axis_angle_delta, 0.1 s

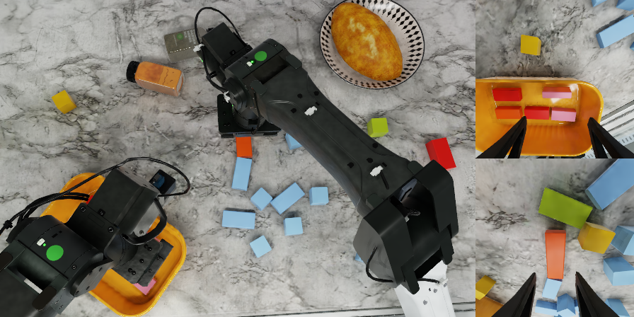R 389 -29 57, 5 6 -100, 1 -100 -6, 47. L 197 149 107, 12 -10 -99, -61 -79 1, 76. Camera 152 -3 749, 25 -1 -97, -6 -100 0

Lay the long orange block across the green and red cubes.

right position: 0.6 0.5 -0.6; rotation: -0.01 -0.97 -0.23 1.1; gripper: 4.7
left position: 0.0 0.0 0.0; gripper: 7.7
